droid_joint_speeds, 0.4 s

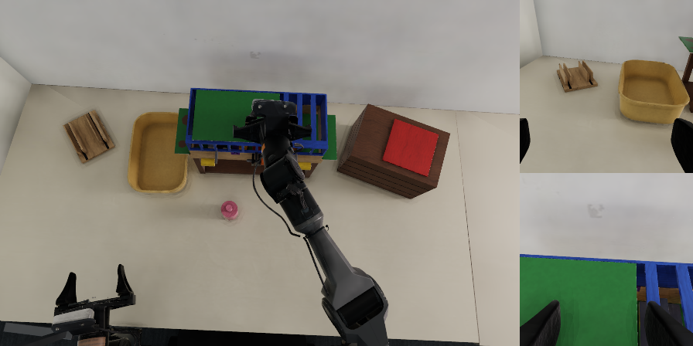R joints 33 122 -124 -29 46 41, 540 -29 292, 81 12 -57, 10 -99 -7, 60. L joints 12 -1 0 2 19 -3, 174 332 189, 95 21 -22, 21 -98 2, 99. Camera 195 -3 1002, 28 -2 -96, 5 -100 3

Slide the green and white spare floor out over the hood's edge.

[0.00, -0.03, 0.22, -0.14, -0.16, 0.16, 0.39, 0.00, 0.00, 0.00, 0.00, 0.00, 0.00, 0.00]
